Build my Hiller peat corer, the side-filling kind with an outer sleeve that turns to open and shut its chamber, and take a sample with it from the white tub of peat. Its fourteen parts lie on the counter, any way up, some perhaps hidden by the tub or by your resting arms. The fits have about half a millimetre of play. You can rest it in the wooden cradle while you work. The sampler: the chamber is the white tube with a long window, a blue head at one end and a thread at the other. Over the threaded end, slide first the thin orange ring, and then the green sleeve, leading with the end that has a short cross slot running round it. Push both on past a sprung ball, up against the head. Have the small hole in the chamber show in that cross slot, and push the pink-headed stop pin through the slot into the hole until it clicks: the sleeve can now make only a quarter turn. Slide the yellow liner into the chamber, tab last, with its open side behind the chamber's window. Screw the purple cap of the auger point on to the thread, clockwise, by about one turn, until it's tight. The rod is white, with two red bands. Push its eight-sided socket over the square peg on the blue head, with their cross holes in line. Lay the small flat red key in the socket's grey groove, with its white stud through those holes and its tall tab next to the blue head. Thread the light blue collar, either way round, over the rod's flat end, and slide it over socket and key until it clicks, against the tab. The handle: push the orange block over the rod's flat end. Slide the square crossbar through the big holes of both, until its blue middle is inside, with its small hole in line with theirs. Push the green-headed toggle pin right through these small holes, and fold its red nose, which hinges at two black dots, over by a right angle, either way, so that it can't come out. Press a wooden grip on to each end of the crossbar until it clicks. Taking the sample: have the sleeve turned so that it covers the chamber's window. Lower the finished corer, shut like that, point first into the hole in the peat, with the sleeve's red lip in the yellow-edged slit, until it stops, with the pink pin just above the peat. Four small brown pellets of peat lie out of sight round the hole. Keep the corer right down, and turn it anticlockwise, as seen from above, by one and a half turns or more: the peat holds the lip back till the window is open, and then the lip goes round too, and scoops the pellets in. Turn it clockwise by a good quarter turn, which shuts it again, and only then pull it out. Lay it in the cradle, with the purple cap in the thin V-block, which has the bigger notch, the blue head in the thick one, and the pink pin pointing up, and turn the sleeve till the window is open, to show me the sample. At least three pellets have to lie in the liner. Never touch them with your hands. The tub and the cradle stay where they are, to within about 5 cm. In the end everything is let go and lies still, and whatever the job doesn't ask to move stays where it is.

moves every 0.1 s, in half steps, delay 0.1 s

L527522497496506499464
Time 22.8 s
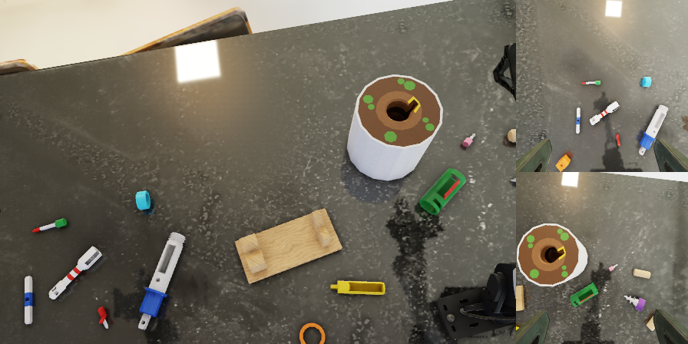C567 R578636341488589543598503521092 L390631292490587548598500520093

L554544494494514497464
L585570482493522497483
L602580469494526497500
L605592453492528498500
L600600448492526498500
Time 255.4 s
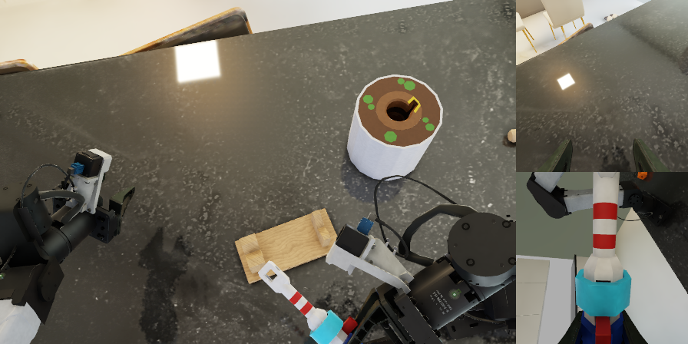C567 R509632246420526446512595528030 L422672317529557576591507460056

R484504519487520493490 L377540484457406459500
R486502522494518499490 L378540476461404460500
R486502520498516500490 L381538463465400463500
R488502518500514500490 L382536455466398465500
R489500516502512500490 L387532443467396469500
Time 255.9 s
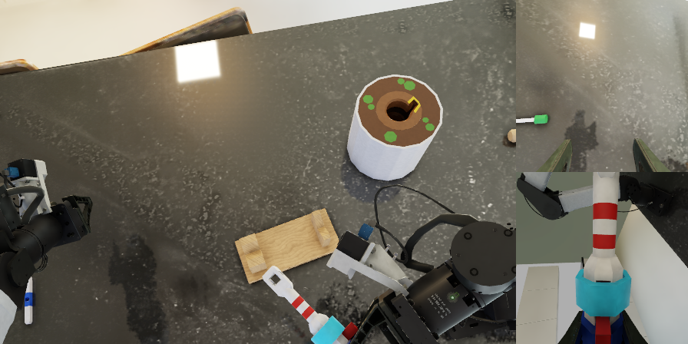C567 R508633246418525448517597519030 L402680310503576565595478521056

R492500511502508500490 L390530438469396472500
R495500507 L396528427472394474500
R497500504 L400524419474392479500
L409520411475392483500
L414518406476390485500
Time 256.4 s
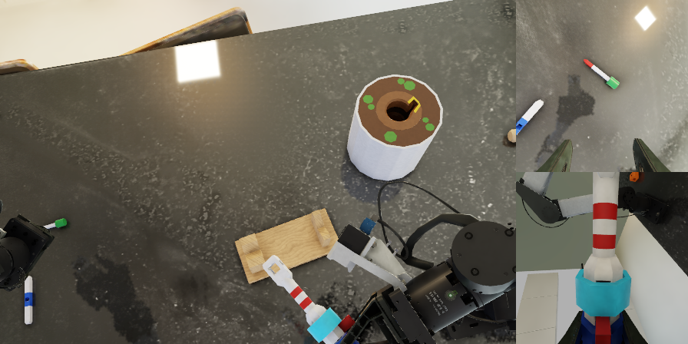C567 R507633248416525452518597519030 L384686296484590540556475579056

L422514397476390489500
L430510391475388493500
L439506384476388497500
L446502381477388502500
L459500374476388506500
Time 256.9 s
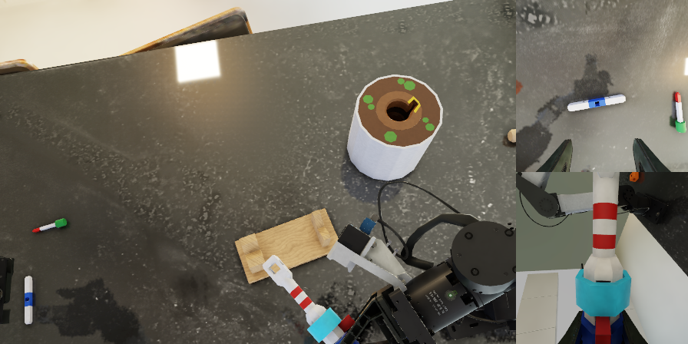C567 R507633248416525452518597519030 L373688275477597507489490599056

L468498370476388508500
L489508369479396512500
L505518371485404515500
L512544396487432514500
L511564423488456508500
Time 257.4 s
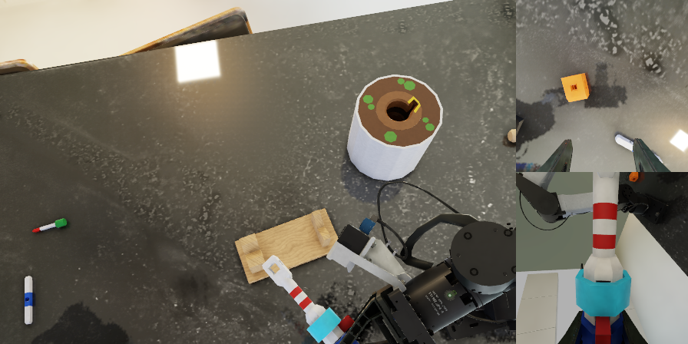C567 R507633248416525452518597519030 L369690252478595480427497568056

L507554454489478502500
L510532467488488498500
L509518475491494496500
L506516479491496496500
L508516479491496496500
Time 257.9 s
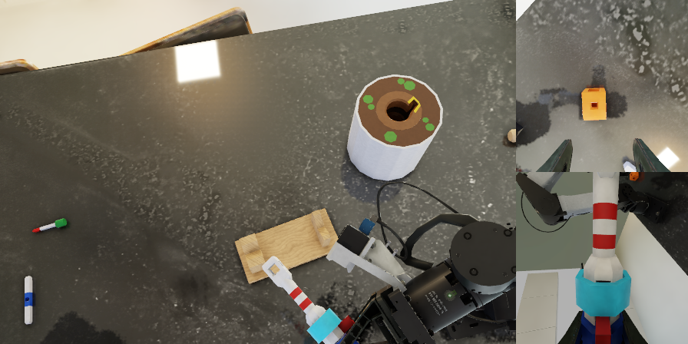C567 R507633248416525451518597519030 L369695249477595478421495561056

L508516479491498496500
L507512483493498497500
L502508488494498499500
L501504494
hold
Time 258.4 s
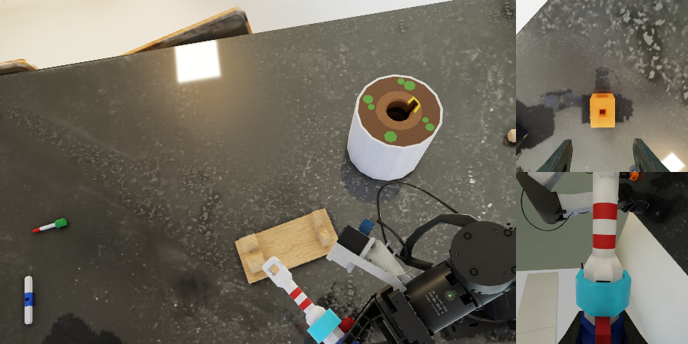C567 R507633248416525451518597519030 L370697246479594474420499561056

hold
hold
hold
L496512497
L493526495
L494536489
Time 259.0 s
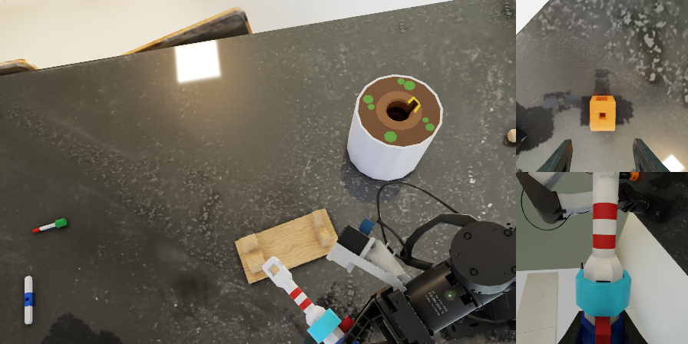C567 R507633248416525451518597519030 L369698246478594474420498560056

L496536487
L498522491497504495500
L497518493497504495500
L495518493
L496518491
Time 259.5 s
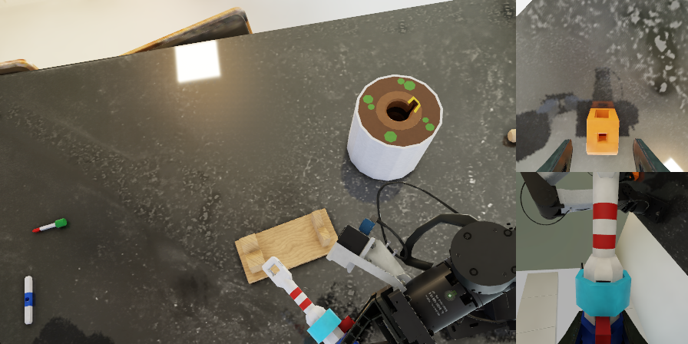C567 R507633248416525451518597519030 L368704244479594473419498558056

L499512494498506498500
L499510496498506498500
L497512495
L495516493
L497516493
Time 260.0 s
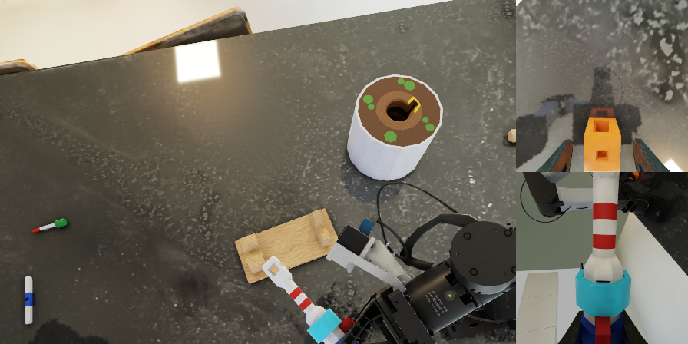C567 R507633248416525451518597519030 L367708243479594473418498558056

L499510496498506498500
L500504498
hold
hold
hold
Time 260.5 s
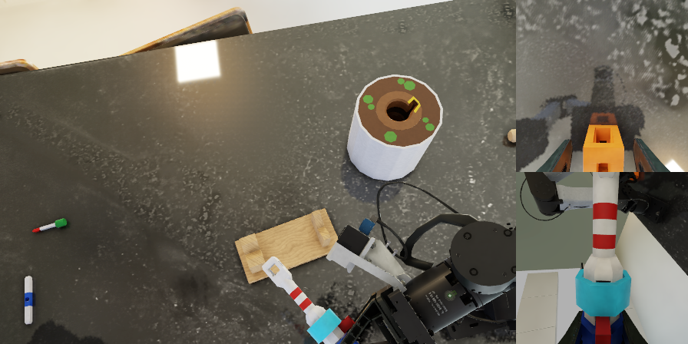C567 R507633248416525451518597519030 L367709242479594473419499558056

L500500500500504498460
L500500500500502498460
L500500500500502500466
L500500502500502500475
L500500502500500500475
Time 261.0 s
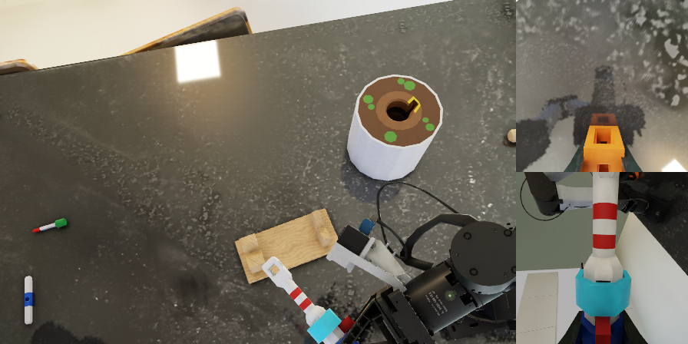C567 R507633248416525451518597519030 L367709242479594473420500560026

L500500502500500500475
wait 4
L497470507502506500490
L493438513502510500490
L478436559511540508490
L453444607525568519490
L463460636527592518490
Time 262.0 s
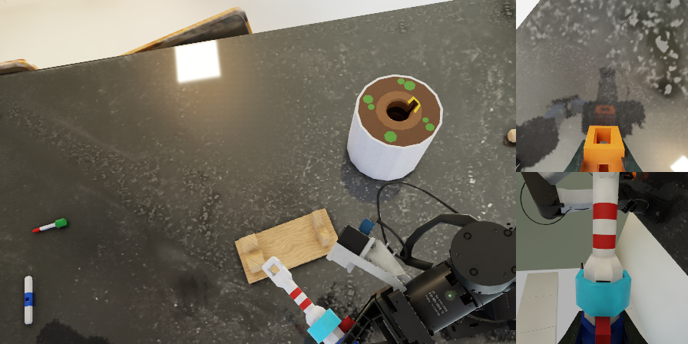C567 R507633248416525451518597519030 L367704244477594475426500567026

L478466642526602513490
L494462648524606515490
L506460648521608516490
L520458649520608520490
L533456645520608524490
